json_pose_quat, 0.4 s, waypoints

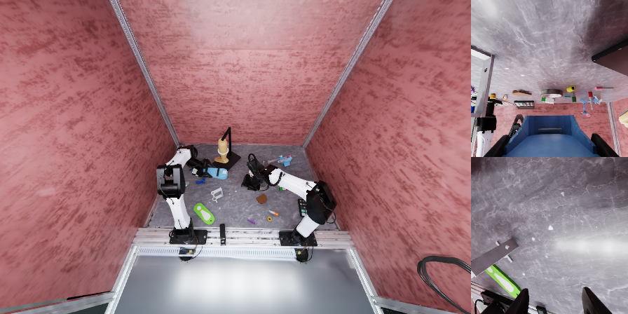R 264 -15 114, 9 45 -89, -17 -87 -46, 45. L 361 212 127, -3 -71 -70, 100 -5 0, 68. Camera -130 52 873, 64 0 -77, 1 -100 1
{"right": {"position": [0.264, -0.015, 0.114], "rotation": [0.234, -0.967, 0.094, -0.022], "gripper": 0.045}, "left": {"position": [0.361, 0.212, 0.127], "rotation": [0.267, 0.669, 0.635, -0.278], "gripper": 0.068}}

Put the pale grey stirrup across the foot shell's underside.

{"right": {"position": [0.266, 0.020, 0.124], "rotation": [0.245, -0.935, 0.229, 0.115], "gripper": 0.044}, "left": {"position": [0.369, 0.249, 0.107], "rotation": [0.280, 0.636, 0.669, -0.264], "gripper": 0.027}}
